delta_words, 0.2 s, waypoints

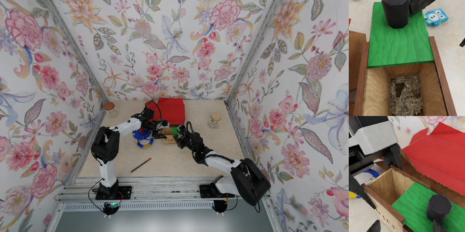R 22 737 430, -62 33 71, 76 1 65, 56. L -60 780 468, 79 60 -6, -7 0 -100, 68. Camera 881, 0 78 63, 100 0 0

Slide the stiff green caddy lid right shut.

R right 8 up 7 away 7 tipaway 1 ccw 2 open 1 L right 8 near 13 cw 3 tipright 1 close 11
